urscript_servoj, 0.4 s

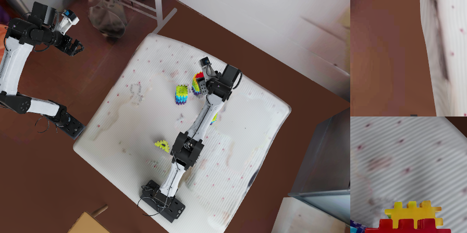R joints 7 126 122 -56 -38 -46, 513 -146 201, 32 66 -68, 89 -45 -1, 52. L joints 12 76 97 -83 6 11, 274 352 315, 48 0 -88, 0 -100 0, 94. Camera 30 -353 1234, 25 18 -95, 60 -80 0
servoj([0.1178, 2.2009, 2.1221, -0.9696, -0.6554, -0.8014]) # right
rq_move(115) # right
servoj([0.2157, 1.3219, 1.6886, -1.4459, 0.1108, 0.1896]) # left
rq_move(1) # left

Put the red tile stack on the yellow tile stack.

servoj([0.1459, 2.2570, 2.1669, -0.9252, -0.6404, -0.7591]) # right
rq_move(168) # right
rq_move(0) # left
